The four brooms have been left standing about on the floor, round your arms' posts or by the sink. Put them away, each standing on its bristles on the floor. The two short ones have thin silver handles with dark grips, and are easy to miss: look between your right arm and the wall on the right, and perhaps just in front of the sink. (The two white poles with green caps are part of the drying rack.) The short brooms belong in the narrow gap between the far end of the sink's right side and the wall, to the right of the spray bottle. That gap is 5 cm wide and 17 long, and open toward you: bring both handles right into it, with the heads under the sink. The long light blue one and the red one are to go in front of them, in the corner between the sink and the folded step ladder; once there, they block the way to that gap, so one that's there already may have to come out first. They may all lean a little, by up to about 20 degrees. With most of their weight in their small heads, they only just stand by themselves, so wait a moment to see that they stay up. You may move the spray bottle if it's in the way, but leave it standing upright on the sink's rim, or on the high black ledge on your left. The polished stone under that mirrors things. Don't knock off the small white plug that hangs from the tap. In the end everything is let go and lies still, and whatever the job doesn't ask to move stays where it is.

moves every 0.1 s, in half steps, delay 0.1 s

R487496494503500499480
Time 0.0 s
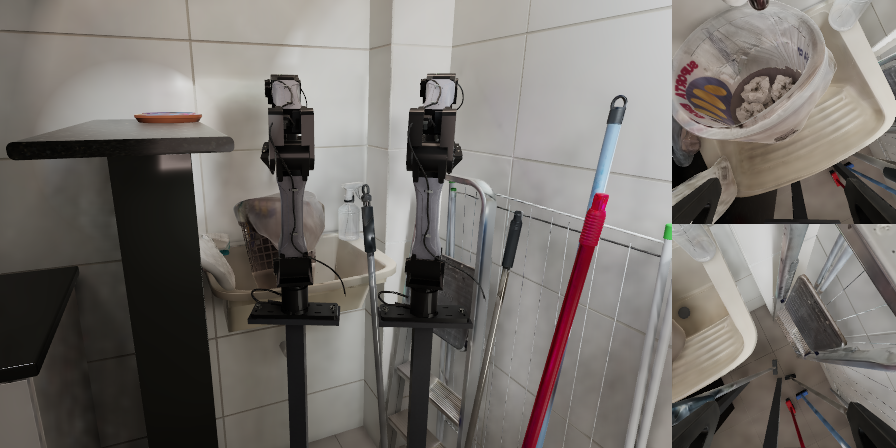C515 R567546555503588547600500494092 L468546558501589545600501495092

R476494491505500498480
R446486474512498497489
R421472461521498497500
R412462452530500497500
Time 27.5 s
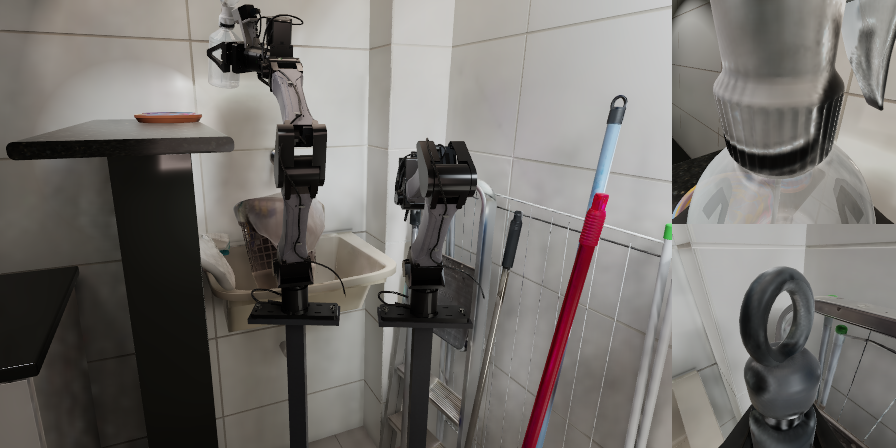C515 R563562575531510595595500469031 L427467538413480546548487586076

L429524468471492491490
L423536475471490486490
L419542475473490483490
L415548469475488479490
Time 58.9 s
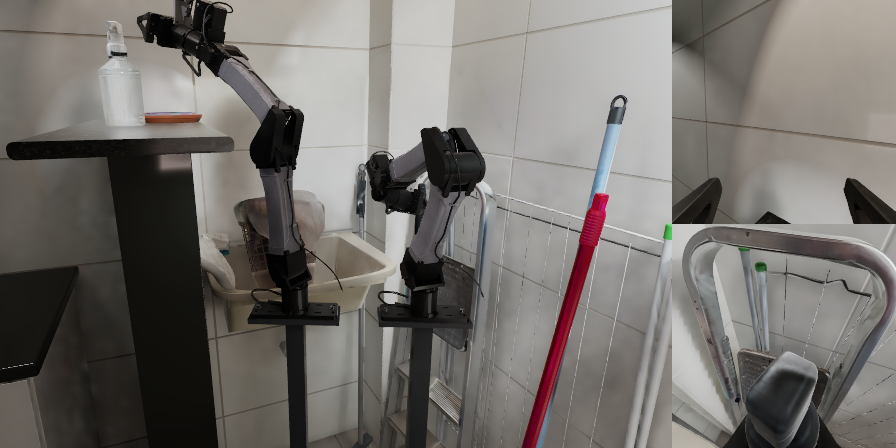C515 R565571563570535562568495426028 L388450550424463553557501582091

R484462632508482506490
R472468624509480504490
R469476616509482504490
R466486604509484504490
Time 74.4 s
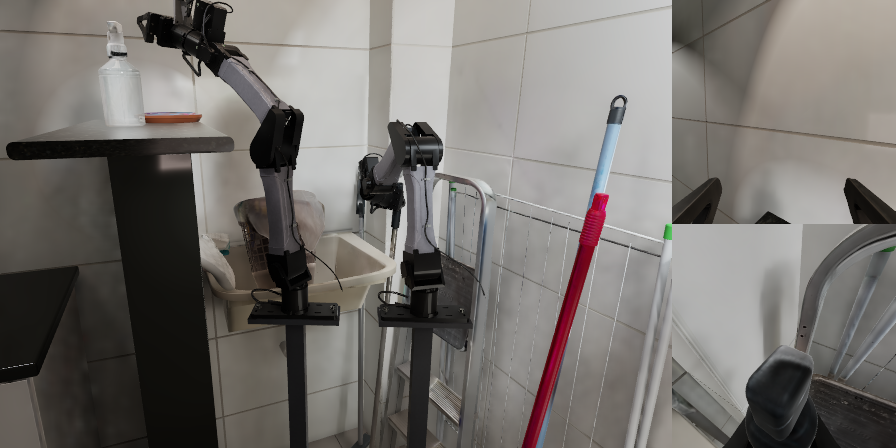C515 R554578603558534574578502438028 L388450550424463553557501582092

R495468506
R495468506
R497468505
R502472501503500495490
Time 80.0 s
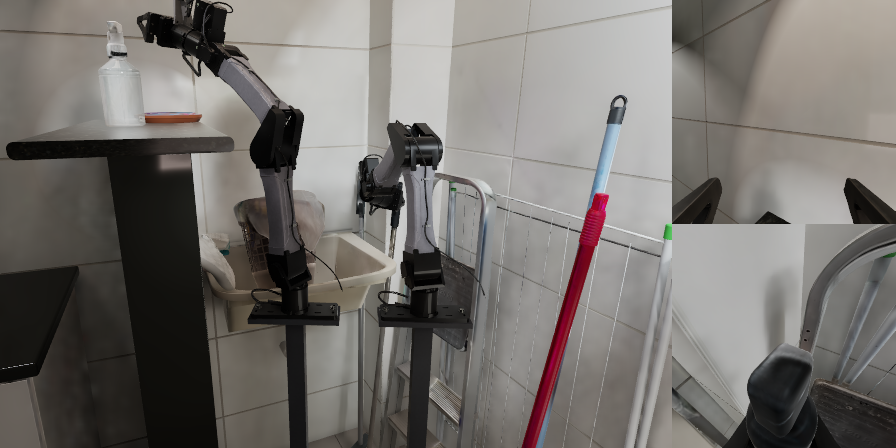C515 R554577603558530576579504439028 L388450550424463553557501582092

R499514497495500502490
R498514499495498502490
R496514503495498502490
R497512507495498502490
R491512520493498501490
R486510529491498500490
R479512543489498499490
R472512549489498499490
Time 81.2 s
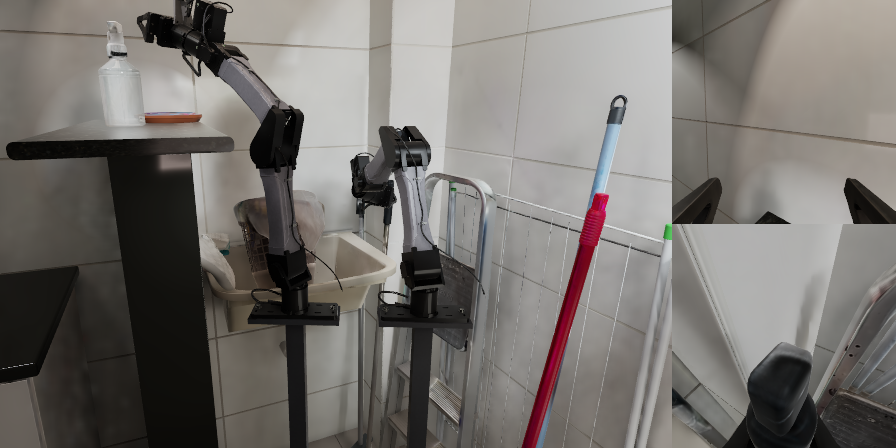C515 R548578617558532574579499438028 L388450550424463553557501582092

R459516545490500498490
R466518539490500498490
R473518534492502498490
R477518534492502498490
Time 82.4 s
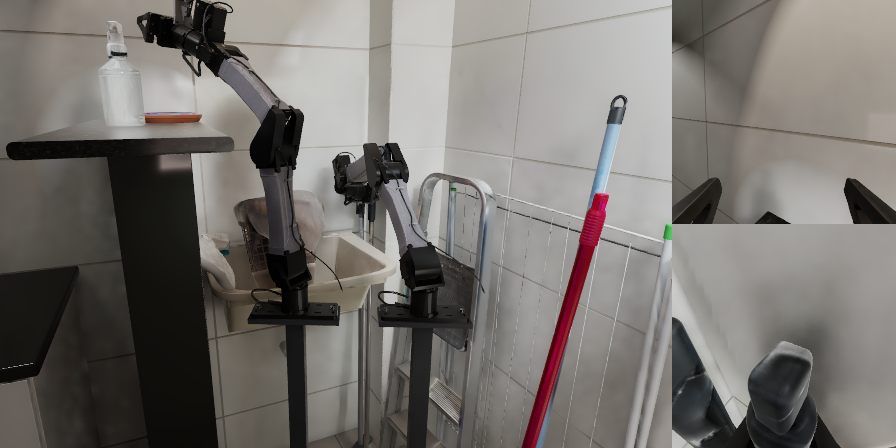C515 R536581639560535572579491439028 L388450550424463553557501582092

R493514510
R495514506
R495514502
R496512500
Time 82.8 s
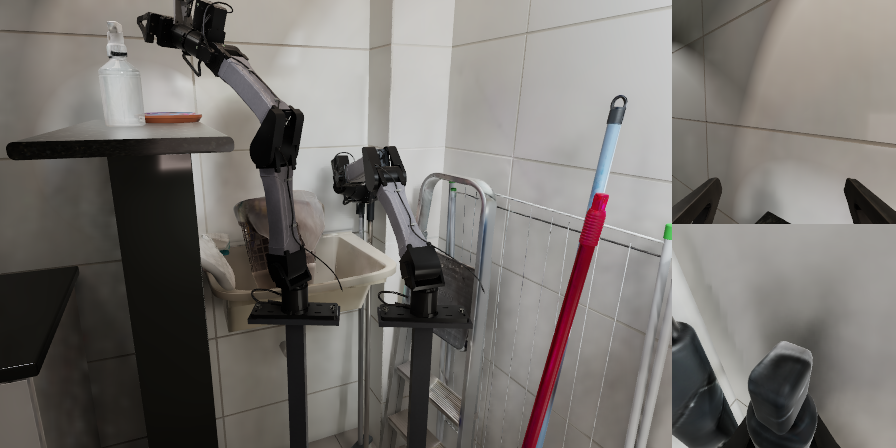C515 R535581641560535572579490439028 L388450550424463553557501582092

R496512498
R496512498
R496512498
R496512498
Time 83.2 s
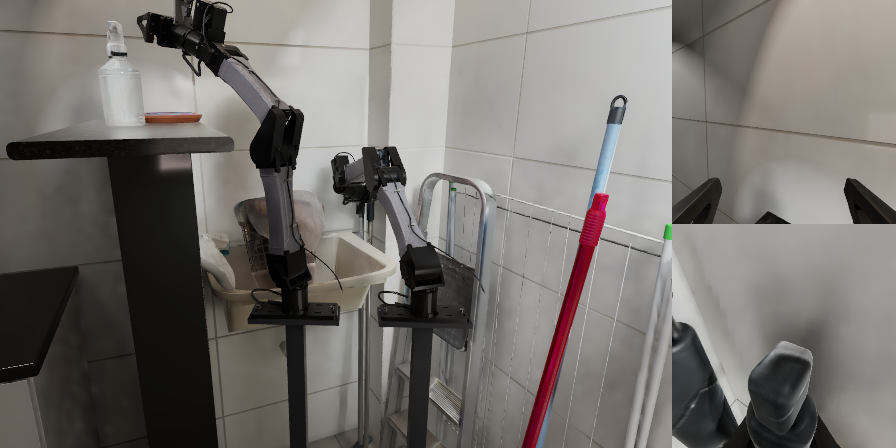C515 R535581641560535572578490439028 L388450550424463553557501582092

R496512498496500500514
R497512496496500500510
R496512498496500500509
R506500496492498494500
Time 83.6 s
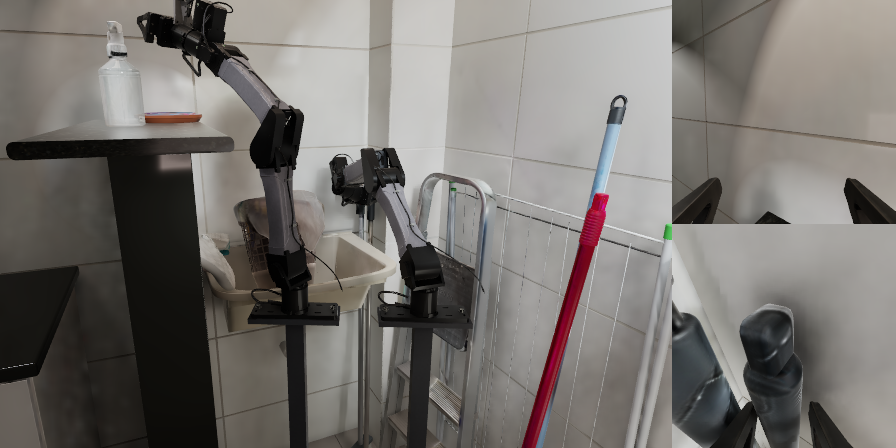C515 R534584641560537572578494438038 L388450550424463553557501582092

R512484497494498490500
R512478499495498491500
R512478499497498492500
R508478497497498492500
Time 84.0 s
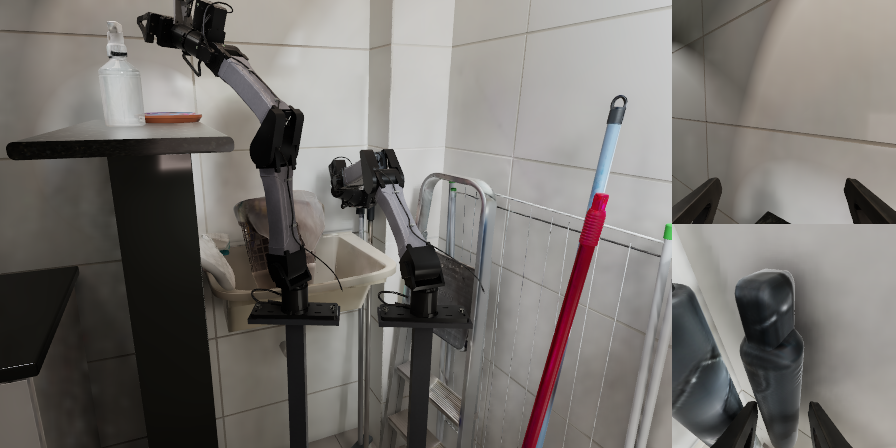C515 R533586641559538571578492438038 L388450550424463553557501582092

R505478498
R505478498
R505478498
R505478498
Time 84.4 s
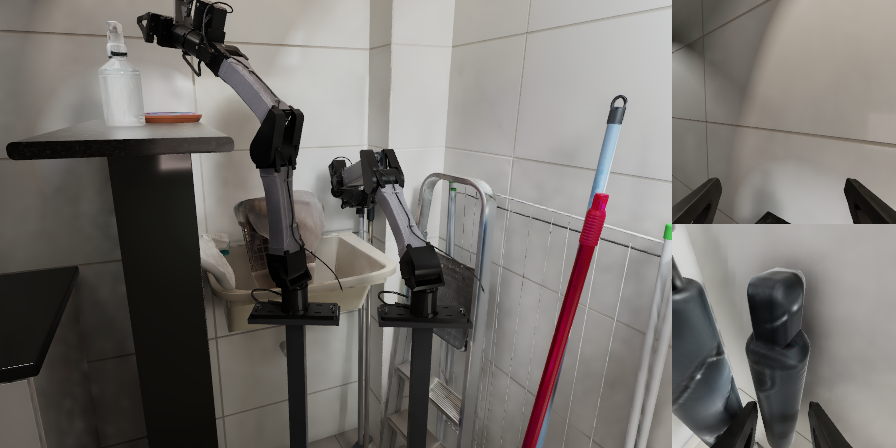C515 R533586641559538571579488440038 L388450550424463553557501582092

R504480497
R504480497
R504484497
R503492499
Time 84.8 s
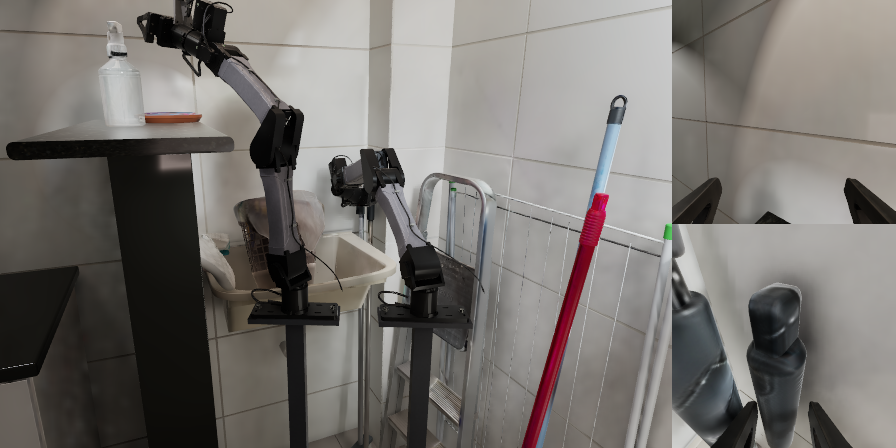C515 R533584641559537571579489440038 L388450550424463553557501582092

hold
R503506499
R503506499
R503506499
R503506499
R502506501
R502506501
R502506501
R502506501
R502506501
R502506501
R502506501
R502506501
R502506501
R502506501
R499504497500498500500
R496502494500494500500
R487496485500484500500
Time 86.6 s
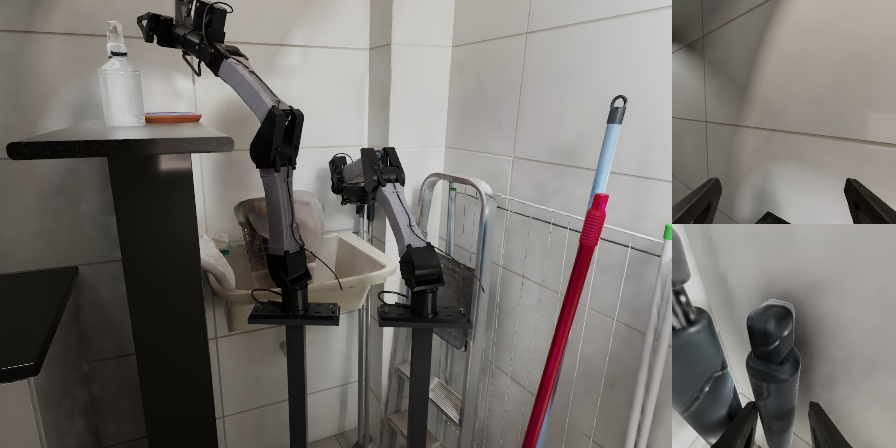C515 R533583641559537572579489440038 L388450550424463553557501582092

R480480477500474500500
R469452472505462503500
R461430475511454505500
R468420465513452506518
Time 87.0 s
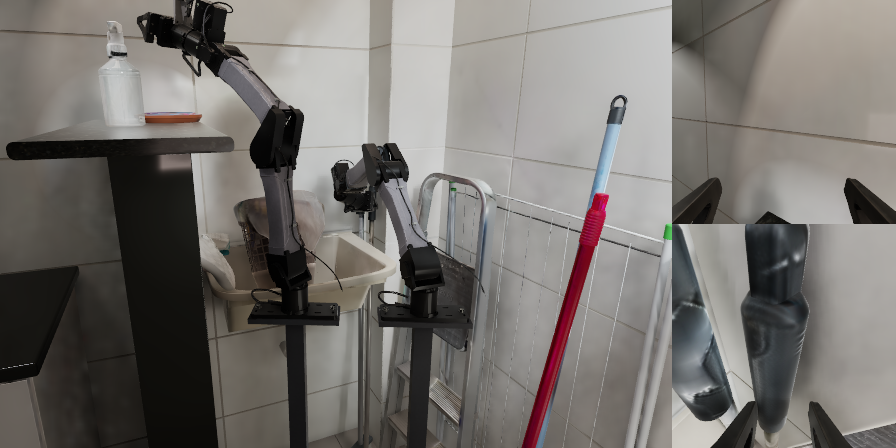C515 R534588634555540574583484447038 L388450550424463553557501582092

R475418455513454506518
R505414434512468503514
R529406421513480502505
R552402414513490500515
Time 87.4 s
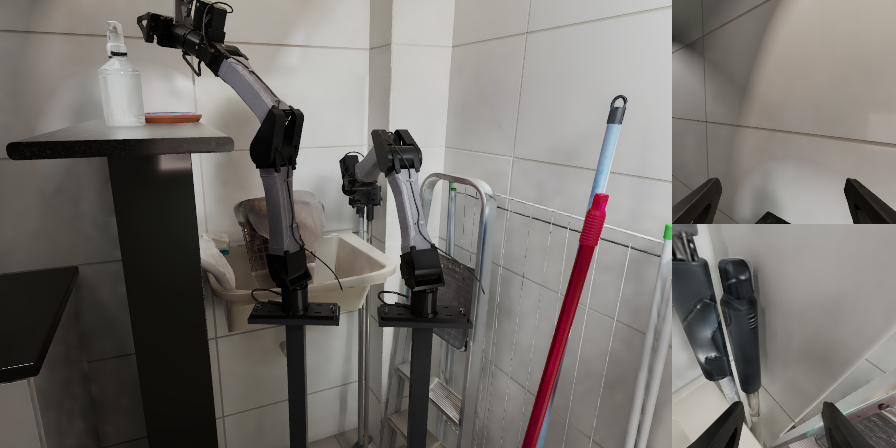C515 R536579623544539581590486458058 L388450550424463553557501582092

R563406413514494498513
R572414414512496497507
R575424416511496496500
R577430417509494495500
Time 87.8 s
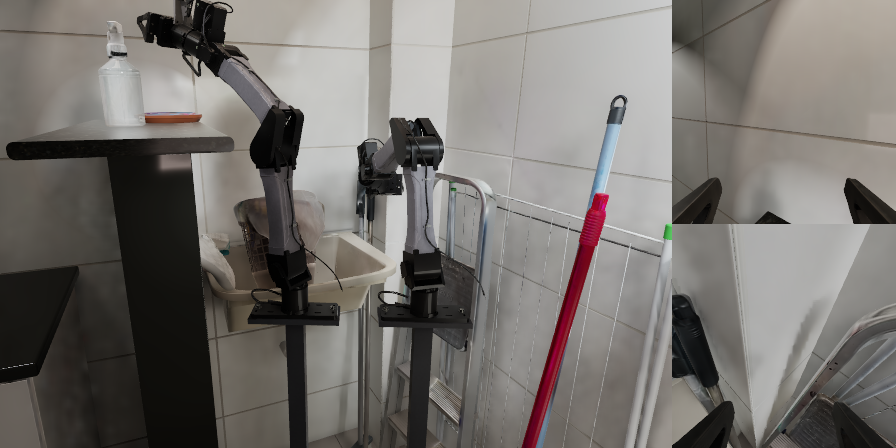C515 R550566607548534581588486454071 L388450550424463553557501582092

R577434417510494494500
R576440414508494493500
R573446415508494493500
R572452413507492490500
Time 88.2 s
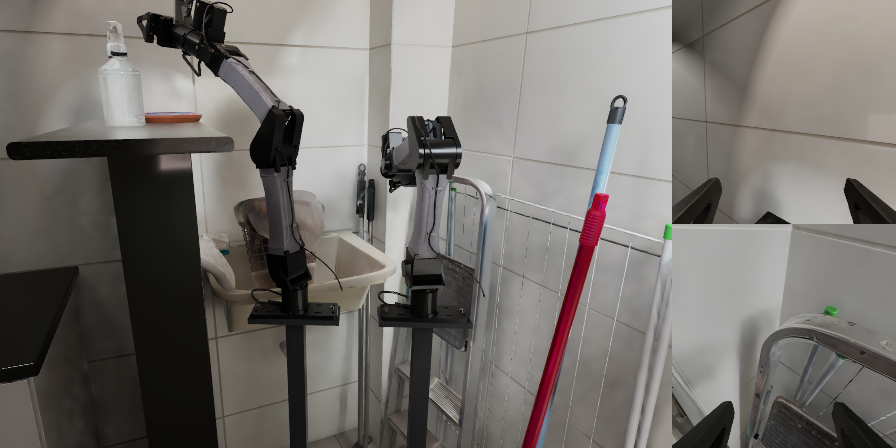C515 R568556591554528579584488447071 L388450550424463553557501582092

R571460410505492489500
R568466408505492489500
R563470410505492489500
R559476408503494488500
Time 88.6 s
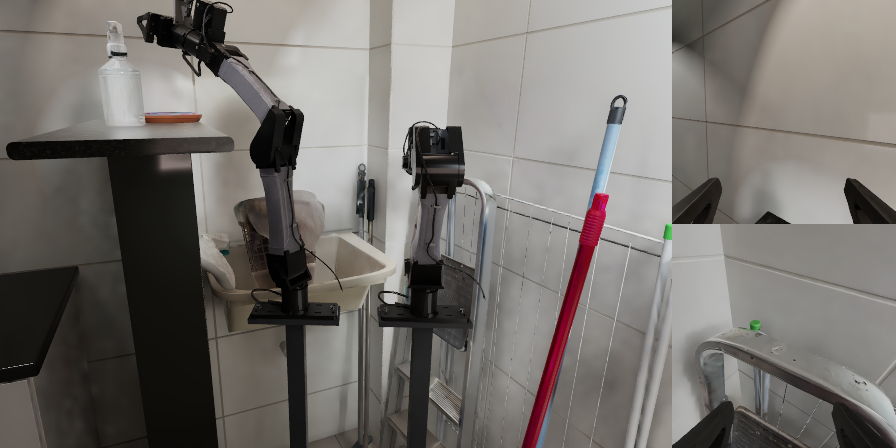C515 R585547573562519576578489439071 L388450550424463553557501582092

R554480408503494488500
R550486409502494487500
R545488409502494487500
R538492416501492489500
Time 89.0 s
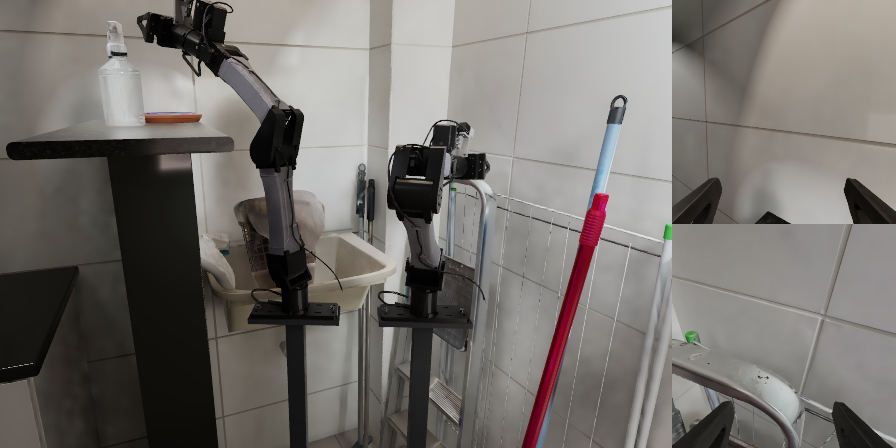C515 R601541553572511569570489429071 L388450550424463553557501582092

R530494423501492489500
R519496432501490489500
R514498438500490491500
R509498440500490491500
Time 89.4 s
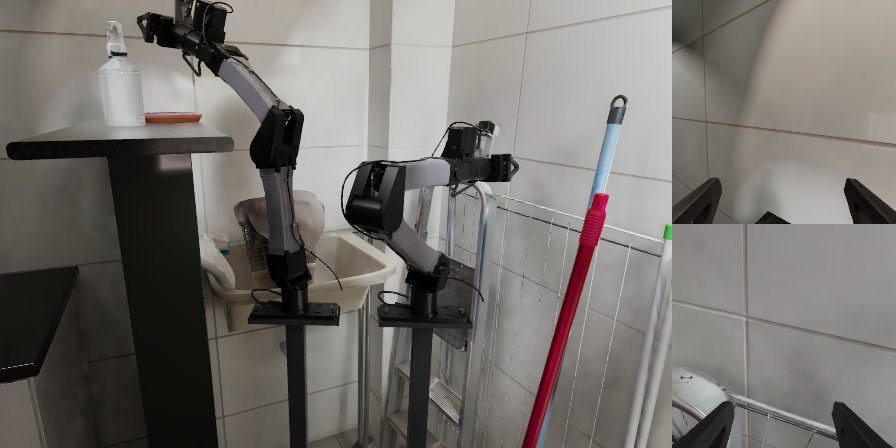C515 R612539533580505559560489420071 L388450550424463553557501582092

R507496443500490491500
R502498448500488491500
R501498452500488491500
R495496454500488491500
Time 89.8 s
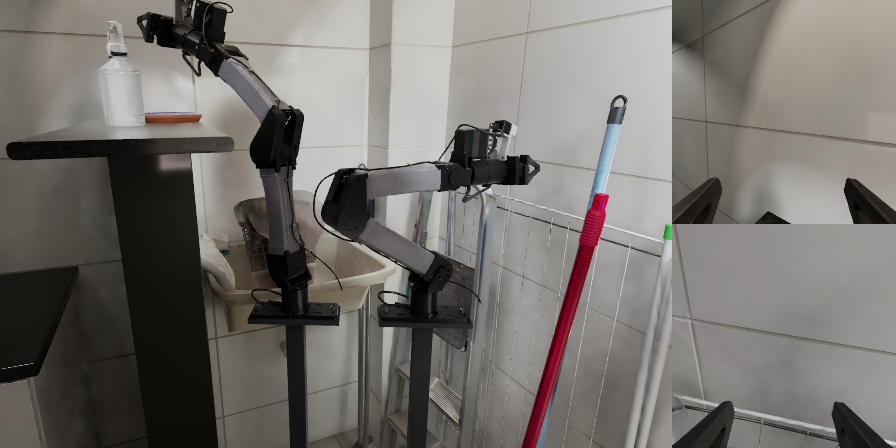C515 R617537516587500550549489414071 L388450550424463553557501582092

R493494455502490492500
R487488454503490488500
R482488454503492488500
R476488453504494486500
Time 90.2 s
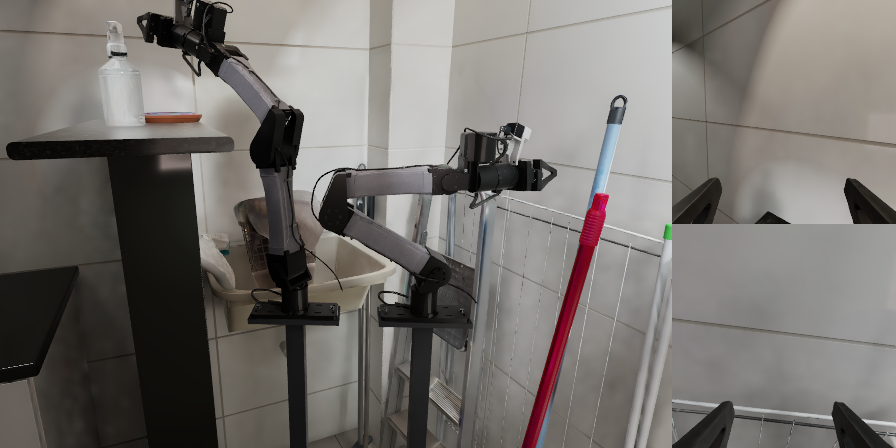C515 R620538500592498539539489408071 L388450550424463553557501582092

R472486456504494486500
R475492450504496486500
R478498448503498488500
R494508442502500490500
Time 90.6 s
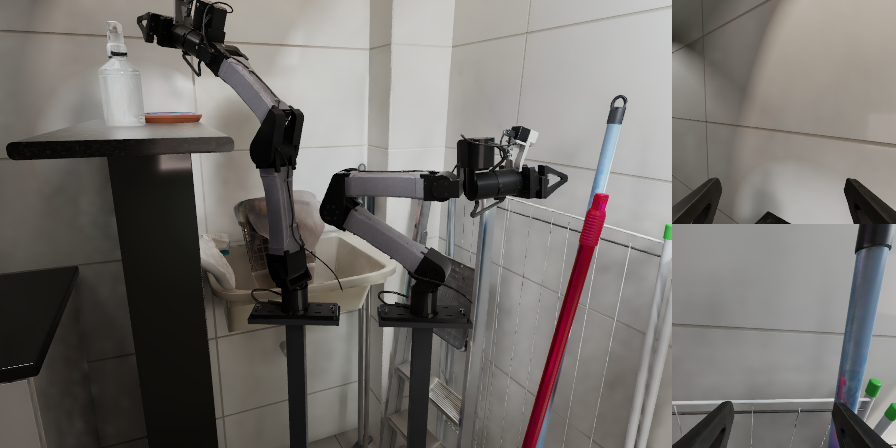C515 R619538484596493526525491404071 L388450550424463553557501582092

R509512438502500490500
R519512460501494494500
R521510479498490495500
R509494509494486490500
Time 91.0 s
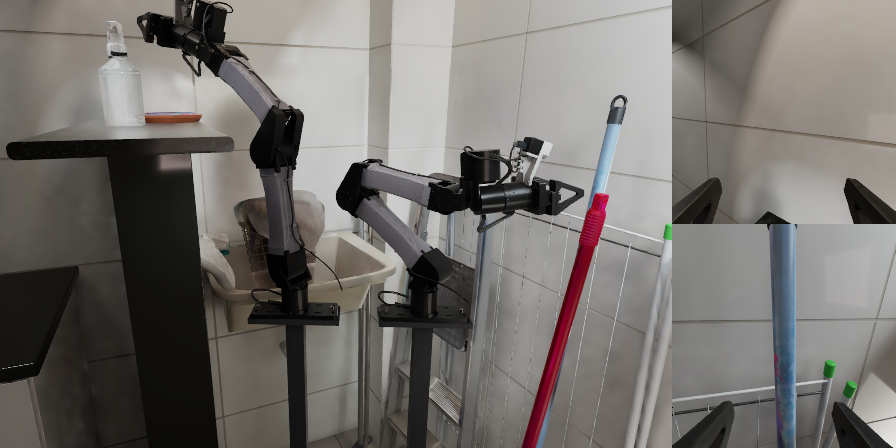C515 R621542469599492515514497401071 L388450550424463553557501582092

R500486522492484489500
R497488525493484492500
R497494525495486496500
R498498523496486498500
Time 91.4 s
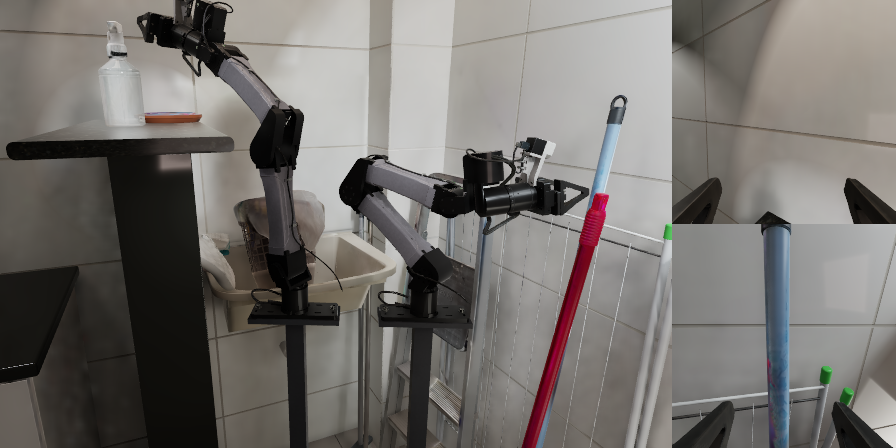C515 R622541469598488515515494401071 L388450550424463553557501582092

R498502523496486500500
R499502521497488501500
R499504515497490501500
R500504509
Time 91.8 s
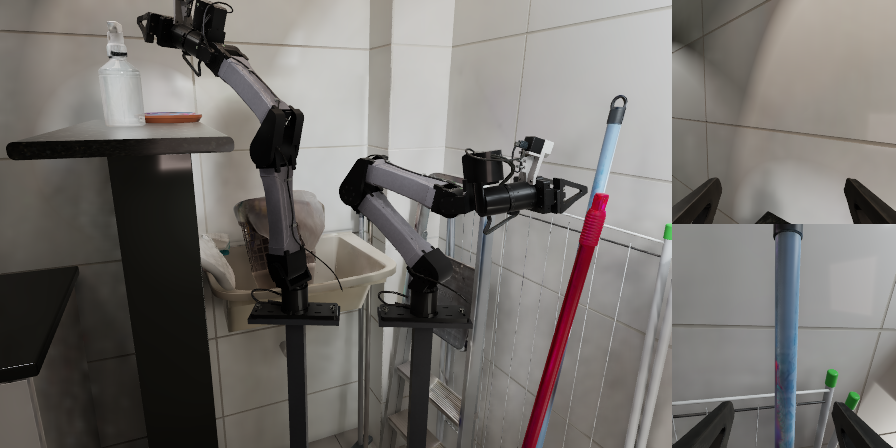C515 R622540470597488519518493402071 L388450550424463553557501582092

R500504504
hold
hold
hold
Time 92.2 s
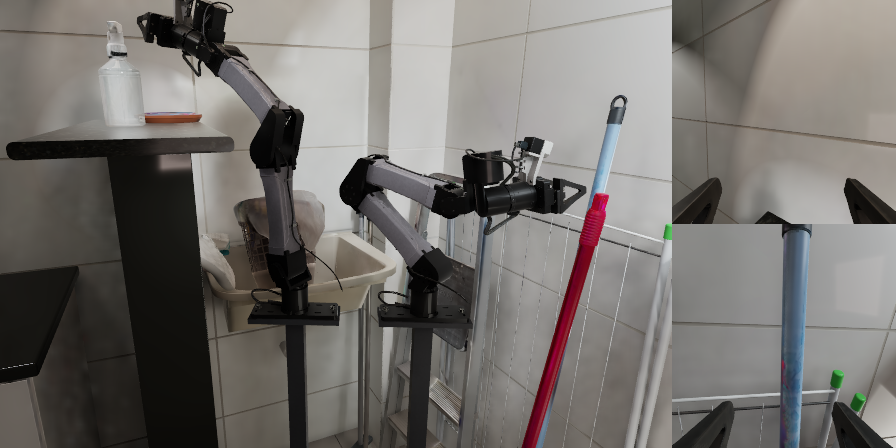C515 R621541471597488522521493402071 L388450550424463553557501582092

hold
R510500498
R518498500
R540496504501502498500
R560488504499506497500
R569478499496510494500
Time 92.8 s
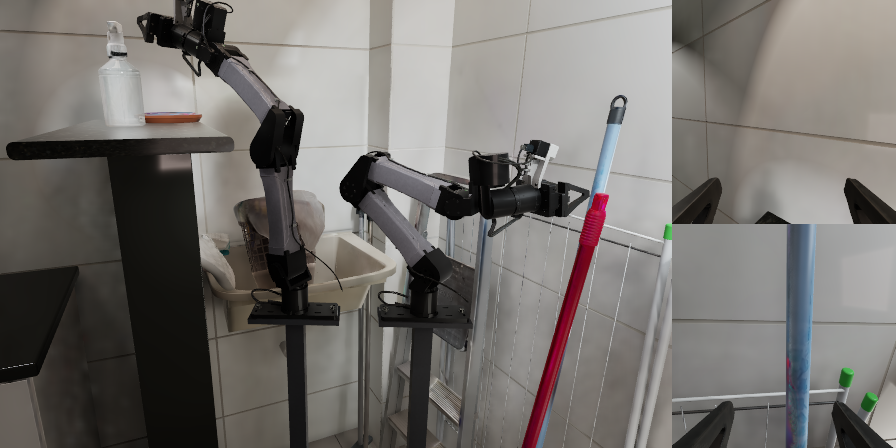C515 R625544474596491525525496403071 L388450550424463553557501582092

R568462492494516490500
R555446486492518485500
R544442486490518484500
R527442484491516482500
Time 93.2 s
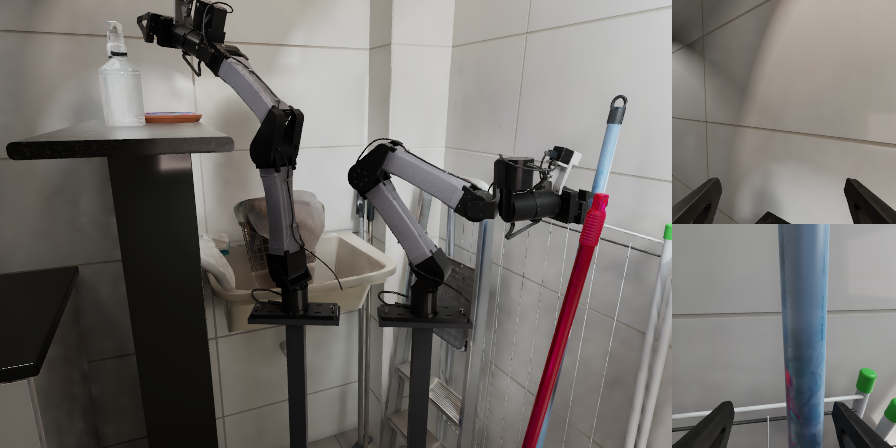C515 R636547475597495525525500403071 L388450550424463553557501582092

R518448484492512485500
R510454487493510486492
R507454490493508488492
R503456493493506488495
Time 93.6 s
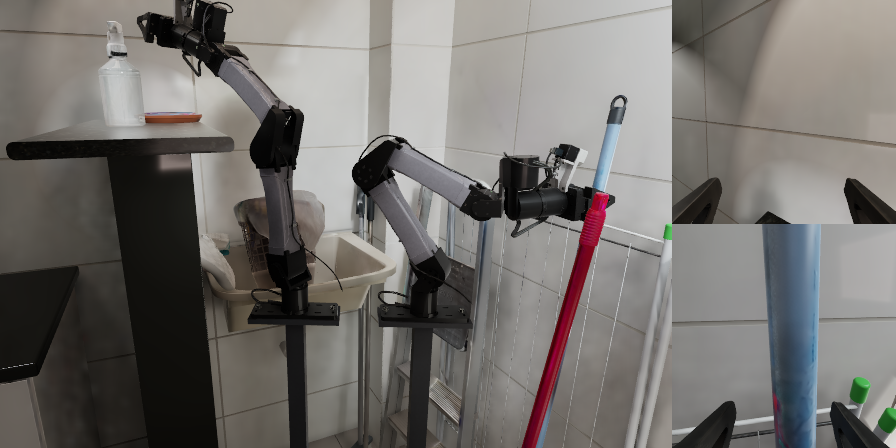C515 R639546474597494522521498402066 L388450550424463553557501582092

R503456493493506488500
R503458495493506488500
R503458495494506488500
R503462495494504488491
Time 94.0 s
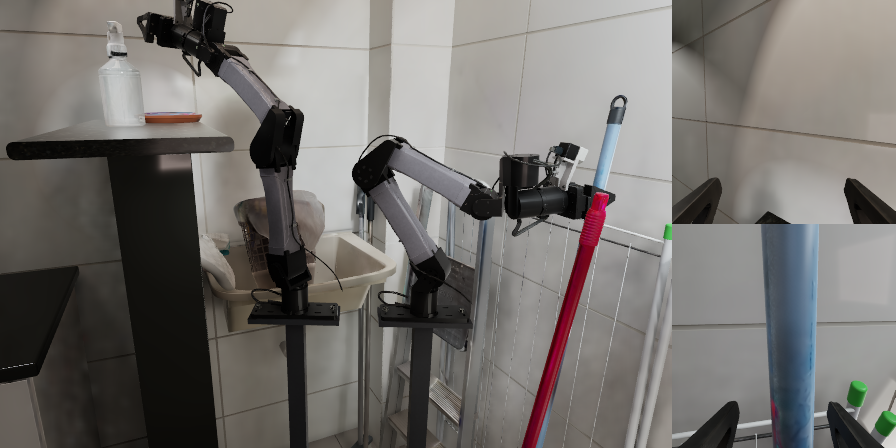C515 R639544474598492521520497402064 L388450550424463553557501582092

R502476496496502494491
R501490498499502497486
R501500498500500500491
R500504500502500501460
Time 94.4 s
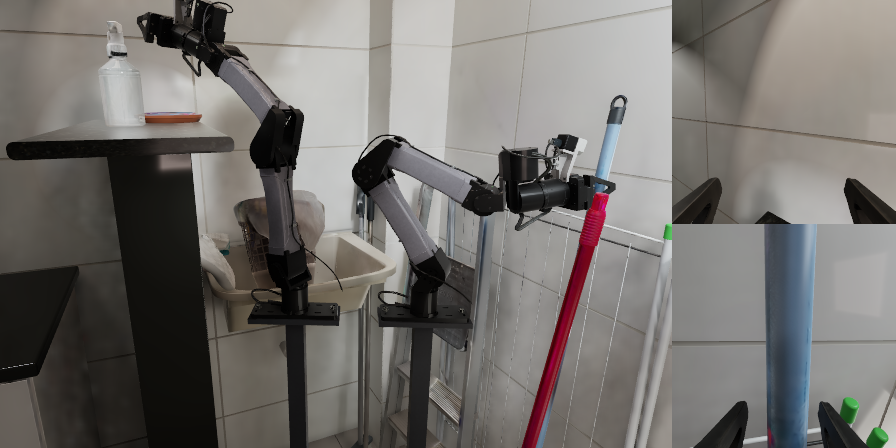C515 R639540473597488519519494402049 L388450550424463553557501582092

R500504500502500501460
R500504500501500503470
R500504500501500503480
R499504502501500503480
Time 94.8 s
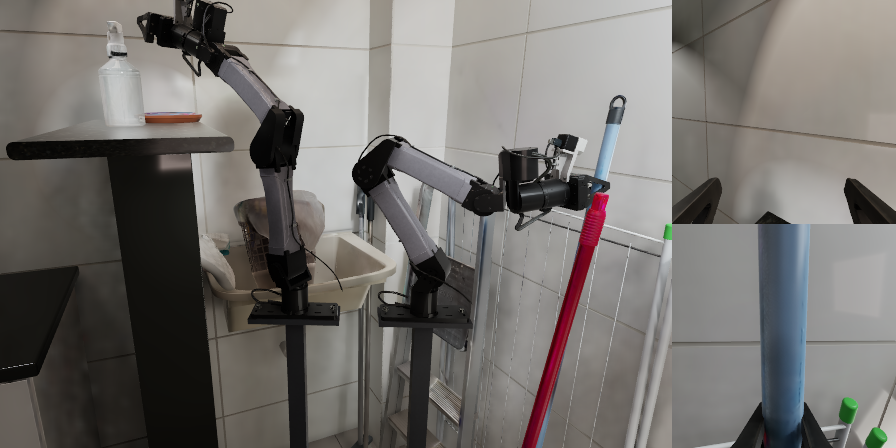C515 R639540473597488519518494402021 L388450550424463553557501582092

R499504502501500503480
R491502496502500501490
R482500491
R461496479503498499490
R440494472502498496490
R423492470503496493490
R421492480503490493490
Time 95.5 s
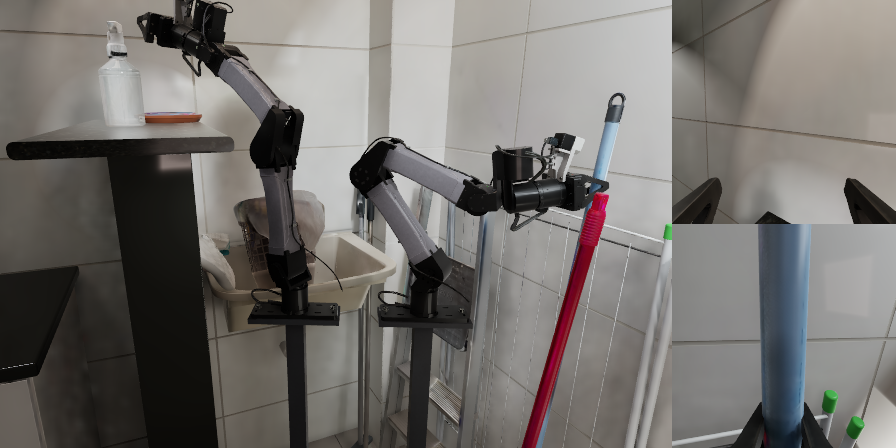C515 R634538467598487514514494401021 L388450550424463553557501582092

R426492489503486493490
R430490493503484495490
R456472514502484496490
R480454533502484496490
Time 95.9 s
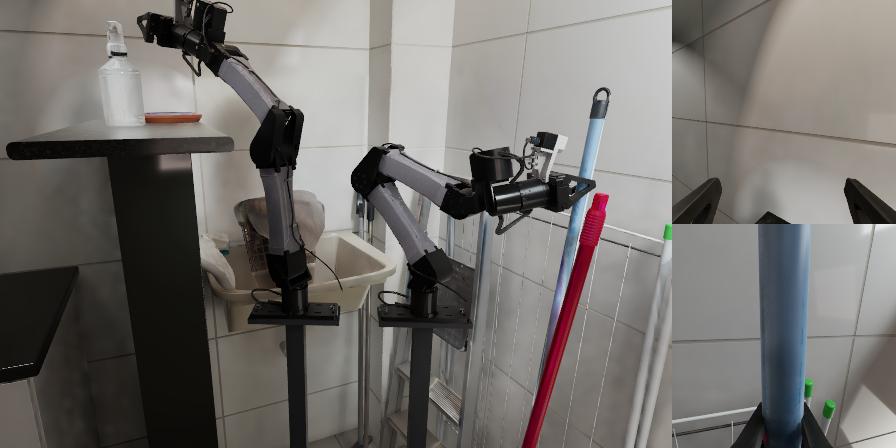C515 R624536460598484512512496401021 L388450550424463553557501582092

R496444540499484497490
R500432533500490496490
R497440521500494496490
R495454515
